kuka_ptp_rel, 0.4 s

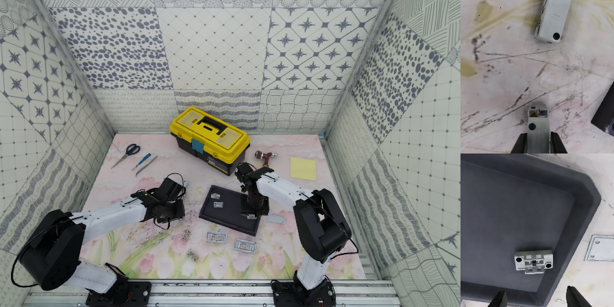R joints 29 100 68 -58 0 32, 263 -151 59, -1 0 -100, -4 -100 0, 48. L joints -33 85 45 -28 -5 -45, 269 145 47, 32 -15 -94, 19 -96 22, 19. Camera -109 -63 886, 63 0 -77, 0 -100 0

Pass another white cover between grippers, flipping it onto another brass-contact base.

R: GRIP(48.5)
L: PTP_REL {A1 -0.12, A2 0.04, A3 -0.08, A4 0.05, A5 -0.04, A6 -0.11}
L: GRIP(7.0)
